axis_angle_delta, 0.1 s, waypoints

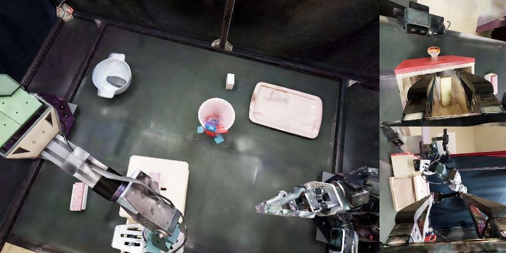R -73 -185 225, -50 87 -1, 0 1 100, 58. L -225 47 64, -39 25 -89, -14 93 33, 36. Camera -116 -45 723, 32 9 -94, 27 -96 0

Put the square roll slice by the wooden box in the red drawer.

right position: 0.0 0.0 0.0; rotation: -0.75 -0.54 0.39 0.7; gripper: 5.8
left position: -0.1 0.0 0.0; rotation: 0.93 -0.35 -0.07 0.1; gripper: 2.7
